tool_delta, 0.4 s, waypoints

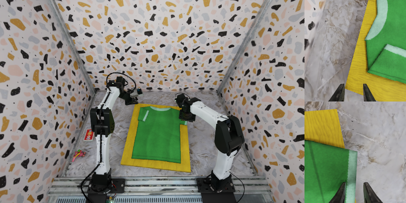R 254 774 508, 27 93 27, 94 -19 -29, 29. L -110 742 641, 61 76 22, 17 15 -97, 29. Camera 878, 1 76 65, 100 -1 0

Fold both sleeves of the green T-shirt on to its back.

R499497505500500498485 L500500500500500500499
